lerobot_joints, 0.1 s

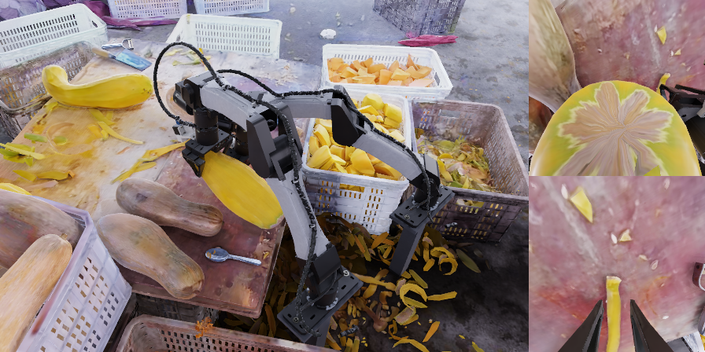R joints 35 151 142 -72 5 27, 452 77 350, 18 1 -98, 14 -99 2, 35. L joints -2 124 121 -85 -1 -12, 425 207 461, 3 2 -100, 17 -99 -1, 83. Camera -281 673 1210, 53 -50 -69, -68 -73 1
{"right_j1.pos": 34.9, "right_j2.pos": 151.5, "right_j3.pos": 142.1, "right_j4.pos": -71.7, "right_j5.pos": 5.5, "right_j6.pos": 26.6, "right_grip.pos": 38, "left_j1.pos": -2.5, "left_j2.pos": 124.4, "left_j3.pos": 120.7, "left_j4.pos": -84.6, "left_j5.pos": -1.0, "left_j6.pos": -11.9, "left_grip.pos": 89}

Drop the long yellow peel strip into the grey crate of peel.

{"right_j1.pos": 35.3, "right_j2.pos": 150.9, "right_j3.pos": 138.6, "right_j4.pos": -68.0, "right_j5.pos": 5.4, "right_j6.pos": 26.5, "right_grip.pos": 37, "left_j1.pos": -2.5, "left_j2.pos": 124.2, "left_j3.pos": 120.6, "left_j4.pos": -85.2, "left_j5.pos": -1.0, "left_j6.pos": -12.0, "left_grip.pos": 45}
